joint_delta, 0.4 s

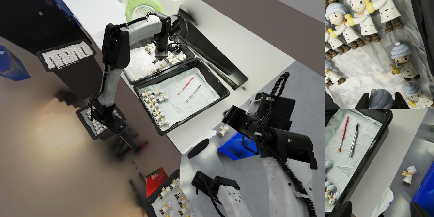R joints 19 57 62 -59 -7 20, 237 -207 226, 51 30 -81, 10 -95 -29, 70. L joints -10 125 115 -73 -11 43, 450 268 114, 14 18 -97, -77 -59 -22, 30. Camera -84 -90 721, 38 24 -90, 54 -84 0

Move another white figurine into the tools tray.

R500500500500500500501 L524547511560519512485
